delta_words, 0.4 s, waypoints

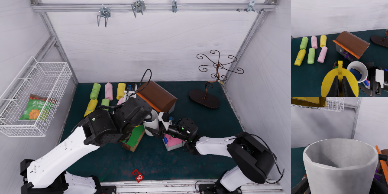R 27 674 417, -91 1 41, 41 -8 91, 79. L -49 486 372, 9 50 86, 99 2 -12, 7. Camera 875, 0 76 65, 100 0 0

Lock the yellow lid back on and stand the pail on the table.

R left 2 up 14 tipaway 5 ccw 1 tipright 4 close 16 L left 5 up 3 near 3 tipaway 1 tipright 2 close 7
